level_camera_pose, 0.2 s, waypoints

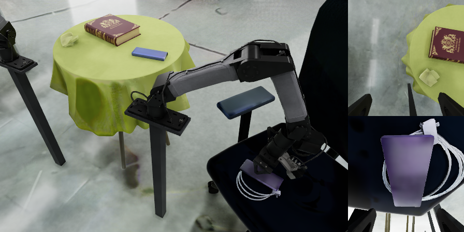R 339 776 551, -15 98 9, -64 -2 -77, 87. L -578 290 1196, 24 87 44, 88 0 -47, 92. Camera 608, 1 70 72, 100 -2 0
R585694388485598509436498423087 L355573549524587544588500453092

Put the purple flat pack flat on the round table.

R586692386487599507436497423088
